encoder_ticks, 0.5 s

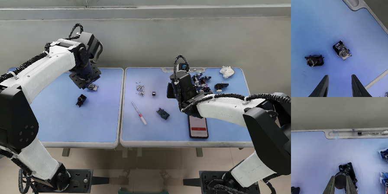R joints 32 102 47 10 21 25, 395 -131 44, 75 6 -66, 1 -100 -8, 18. L joints -15 108 85 -60 -13 -59, 376 247 91, 18 18 -97, 70 -71 0, 36. Camera 2 -1 703, 45 1 -89, 1 -100 0
2414,3208,2585,2164,2282,2334,18,1878,3276,3014,1366,1905,1379,36

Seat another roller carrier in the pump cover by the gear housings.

2404,3202,2572,2193,2272,2319,4,1878,3276,3014,1366,1905,1379,37
